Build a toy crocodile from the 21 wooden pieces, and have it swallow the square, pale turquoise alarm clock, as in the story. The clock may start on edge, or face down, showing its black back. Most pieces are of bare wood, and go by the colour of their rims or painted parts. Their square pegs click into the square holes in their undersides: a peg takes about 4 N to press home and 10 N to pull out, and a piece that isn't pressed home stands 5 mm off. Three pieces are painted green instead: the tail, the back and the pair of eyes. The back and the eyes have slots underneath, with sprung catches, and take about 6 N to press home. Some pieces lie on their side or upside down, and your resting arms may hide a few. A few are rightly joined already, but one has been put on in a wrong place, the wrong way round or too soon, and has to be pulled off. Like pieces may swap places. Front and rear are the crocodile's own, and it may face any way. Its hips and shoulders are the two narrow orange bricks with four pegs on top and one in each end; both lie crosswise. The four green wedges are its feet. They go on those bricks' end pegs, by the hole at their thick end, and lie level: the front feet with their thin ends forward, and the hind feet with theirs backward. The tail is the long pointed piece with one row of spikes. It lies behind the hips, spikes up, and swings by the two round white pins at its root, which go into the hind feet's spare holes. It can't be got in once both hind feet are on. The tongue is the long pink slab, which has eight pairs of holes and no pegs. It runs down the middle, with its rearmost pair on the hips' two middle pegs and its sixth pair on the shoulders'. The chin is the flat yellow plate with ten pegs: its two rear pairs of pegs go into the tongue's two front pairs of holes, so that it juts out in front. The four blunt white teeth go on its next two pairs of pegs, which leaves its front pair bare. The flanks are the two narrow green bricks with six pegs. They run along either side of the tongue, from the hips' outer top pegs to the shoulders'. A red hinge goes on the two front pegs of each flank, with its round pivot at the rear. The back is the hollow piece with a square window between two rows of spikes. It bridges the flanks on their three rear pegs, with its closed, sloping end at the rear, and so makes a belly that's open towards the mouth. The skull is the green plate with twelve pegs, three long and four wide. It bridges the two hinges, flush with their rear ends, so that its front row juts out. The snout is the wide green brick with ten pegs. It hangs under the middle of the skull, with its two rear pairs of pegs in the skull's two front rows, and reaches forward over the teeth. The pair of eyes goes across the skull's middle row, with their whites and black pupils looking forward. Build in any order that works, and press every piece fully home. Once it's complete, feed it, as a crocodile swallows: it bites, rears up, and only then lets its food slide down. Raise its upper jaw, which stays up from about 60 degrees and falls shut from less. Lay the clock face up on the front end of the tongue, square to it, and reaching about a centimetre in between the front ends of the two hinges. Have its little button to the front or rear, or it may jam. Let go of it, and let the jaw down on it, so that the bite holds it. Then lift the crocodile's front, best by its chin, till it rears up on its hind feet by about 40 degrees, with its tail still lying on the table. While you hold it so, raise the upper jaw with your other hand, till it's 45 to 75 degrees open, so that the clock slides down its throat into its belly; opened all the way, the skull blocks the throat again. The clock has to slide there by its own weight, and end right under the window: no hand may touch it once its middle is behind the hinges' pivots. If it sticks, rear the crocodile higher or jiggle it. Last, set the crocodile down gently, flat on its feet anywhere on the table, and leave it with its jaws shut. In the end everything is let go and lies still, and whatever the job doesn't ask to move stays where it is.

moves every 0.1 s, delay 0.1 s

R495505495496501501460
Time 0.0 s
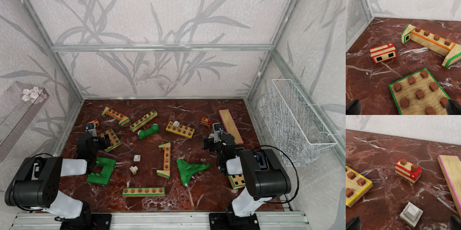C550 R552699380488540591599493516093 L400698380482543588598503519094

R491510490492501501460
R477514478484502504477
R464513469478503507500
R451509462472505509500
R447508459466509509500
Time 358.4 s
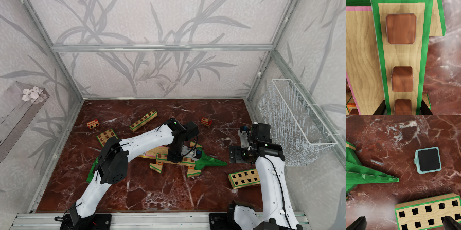C550 R572680339500591542600500499081 L502702345501600501484501401031

L497508497
L497506497
L497504497
L497504497
L497503497
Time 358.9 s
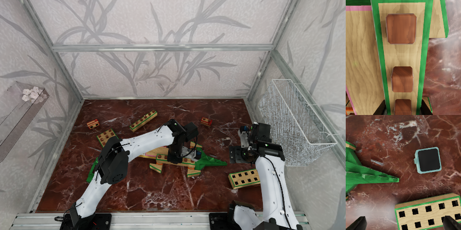C550 R572680339500591542600500499081 L502704345501600501484501401031

L498500499
hold
L499498501
hold
hold
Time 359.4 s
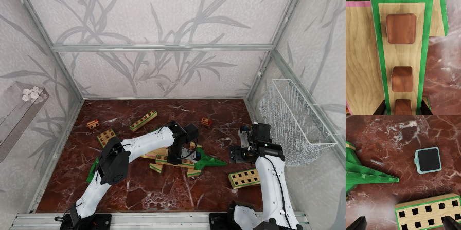C550 R572680339500591542600500499081 L502704344499600501484501401031

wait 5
L501500500
L501501500
L501503500
L500504500
L500505499
L500506499
L500504499
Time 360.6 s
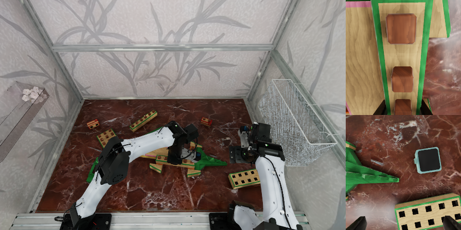C550 R572680339500591542600500499081 L502705344500600502485502401031

L499504498500499500490
L499503498
L499502497500498500490
L500500498500499500490
L499500499500500501490
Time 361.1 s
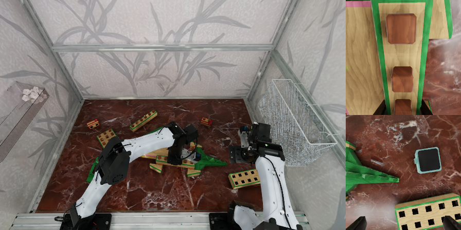C550 R572680339500591542600500499081 L502706344500600502485502401031

L499500499500502501490
L500500500
hold
hold
hold
L501500499500500500490
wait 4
L498508498499500502490
L494516496498500504490
L486538490494500510490
L477560484489500515490
L477559484489500515490
L478556485490500514490
L478553484490500514490
L478553484490500514490
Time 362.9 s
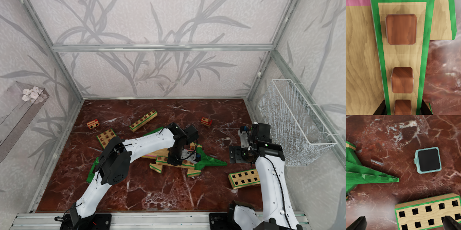C550 R572680339500591542600500499081 L502708344499600502485502401031

L487527491494500508490
L497501497498500502490
L499496499499500500490
L501492500500500499490
L501492500
L500493500
L501492500
L501492500
L501493500
L501492500
L500493501
L501493501
L501495502
L502495503
L502497503
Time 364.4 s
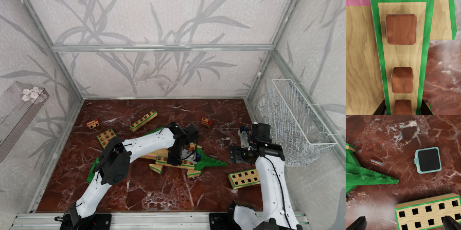C550 R572680339500591542600500499081 L502707343499600500485500401031

L502497503
L502497503
L502497503
L502497502
L502497502
L501498502
L501498501
L500498501
L500498501
L500498501
L500498501
L500498501
L500498501
L500498501
L500498501
L500498501
L500502500
L501506500
L500506500500500500520
L499506499500500501520
L497506498499500502518
L496510494497500503500
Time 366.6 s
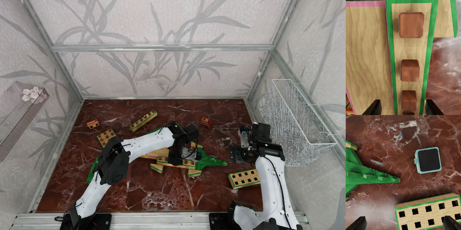C550 R572680339500591542600500499081 L503704346502600505485505401049

L495517492495500504500
L494519491494500505500
L494513491494500504500
L495507491494500504500
L494503491494500505500
L494500491494500505500
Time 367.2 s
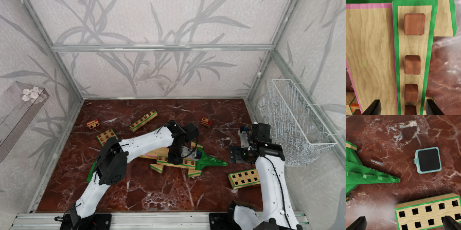C550 R572680339500591542600500499081 L503703346502600506485506401050

L495495491495500504500
L495492491494500504500
L488486504495496500500
L483481517496492496500
L475490527496488495500
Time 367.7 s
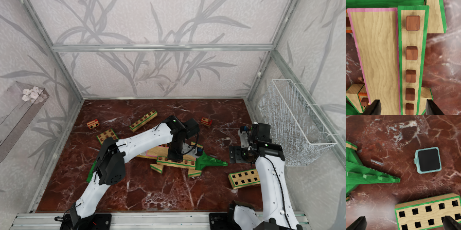C550 R572680339500591542600500499081 L503696346503600505486506401050

L470491536497486493500
L471491536499486491500
L482496521499491493500
L486499519499491492500
L485501523499490491500
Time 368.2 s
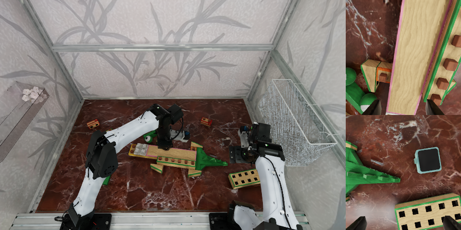C550 R572680339500591542600500499081 L491693360508599506503506400050

L482501526499488490500
L476499533500485489500
L475497536501484488500
L481497531501486489500
L482497530501486488500
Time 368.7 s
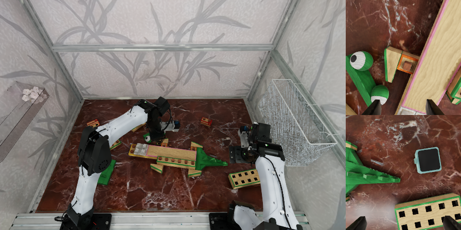C550 R572680339500591542600500499081 L482693372516598509520505402050

L482498531501485488500
L482499528501486488500
L481498532502485488500
L480497533503485488500
L482496532503486488500
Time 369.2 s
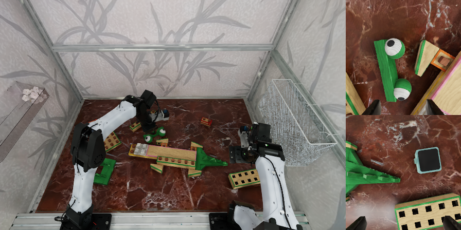C550 R572680339500591542600500499081 L473693385524596515538505408050

L480498533503486488500
L479499534503487489500
L479500535503487489500
L477504536502487490500
L478507538502487490500
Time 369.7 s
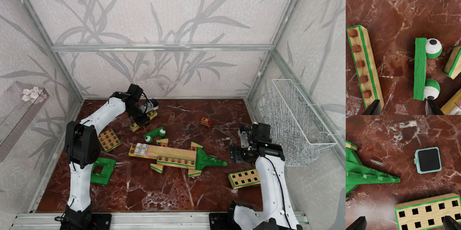C550 R572680339500591542600500499081 L462691397530592525555505417050

L480510538502489491500
L486514530501491493500
L492521523500494494500
L498524519499496494500
L500526518500497495500
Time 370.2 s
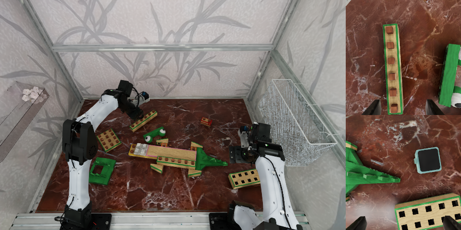C550 R572680339500591542600500499081 L454691408532589533566504425050

L499527516499497495500
L498524515499497496500
L498523513499497496500
L498523512499497496500
L499523511499498496500
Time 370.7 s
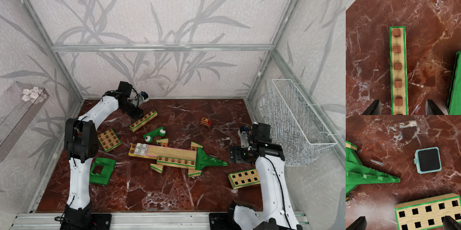C550 R572680339500591542600500499081 L453694412533587535568504427050

L498524510499498496500
L498525508498498497500
L499525505497499497500
L500525503496499497500
L500524502496499498500
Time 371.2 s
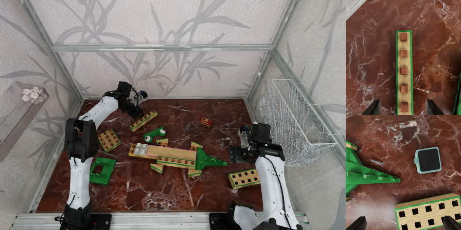C550 R572680339500591542600500499081 L453695415534586538569504428050

L500523501496499498500
L500522501496499498500
L499522501496499498500
L499520501496500498500
L499514500
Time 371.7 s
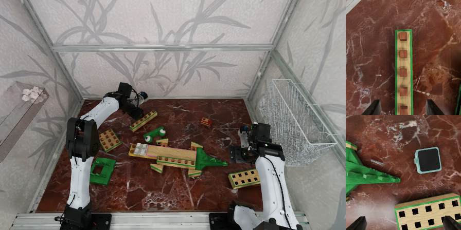C550 R572680339500591542600500499081 L453697415535586537570503428050

L500505500
L501498500
L502496500
L501497500
L501497499
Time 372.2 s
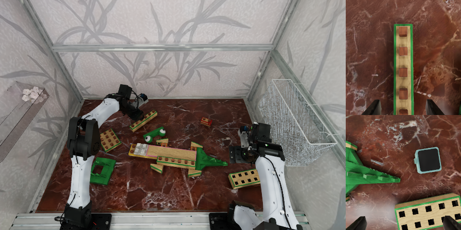C550 R572680339500591542600500499081 L452702415536587535570500428050

L500497499
L500497499
L500497500
L500497500
L500497500
L500497500
L501501501
L502505502
L504513504
L505521506
L505529507
L506536508
L506537506
L507533505
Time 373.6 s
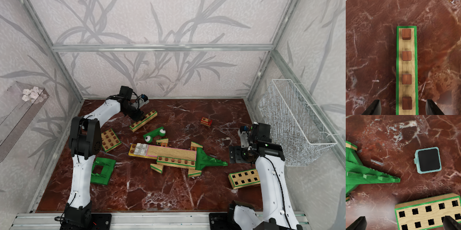C550 R572680339500591542600500499081 L453706418537586536570501428050

L507525504
L507519503
L505515502
L504514501
L503514500
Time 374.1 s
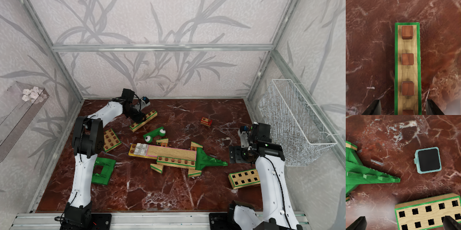C550 R572680339500591542600500499081 L454711419537586536570500428050

L503515499
L503515499
L503515499
L502514498498499502460
L501508499499499502460
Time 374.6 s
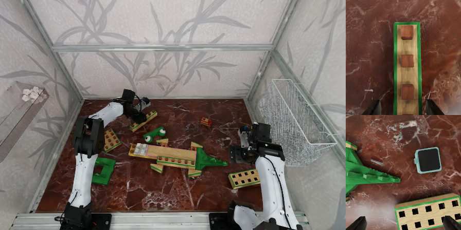C550 R572680339500591542600500499081 L455713419537586536570500428041

L499499499500499502469
L498496497499499501471
L499486495498500501470
L499476493497501501470
L510460481497507501490
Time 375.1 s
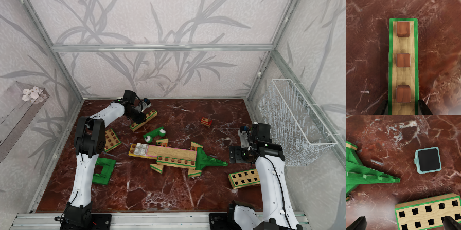C550 R572680339500591542600500499081 L455714418536587535570500429031

L522445472498513501490
L535435465501521500490
L530437472503518499490
L533431471506521497490
L531439472507521496490
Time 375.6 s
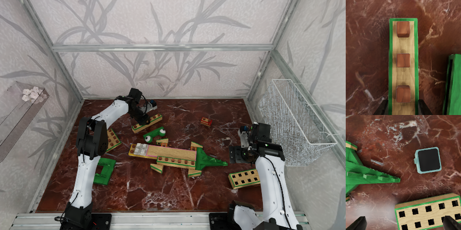C550 R572680339500591542600500499081 L464707408537590523559496419031

L533447470506523496490
L532453471506521496490
L535459469506522496490
L535461467506522495490
L532462468506521495490
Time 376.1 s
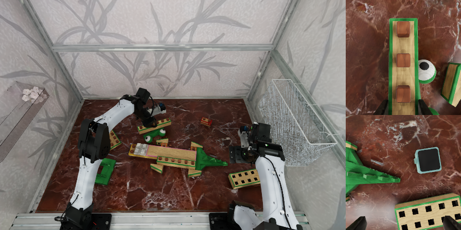C550 R572680339500591542600500499081 L476701398541590514539497408031

L532465466505521495490
L532468465504521495490
L531469464503521495490
L532469462503521495490
L532469462503520494490
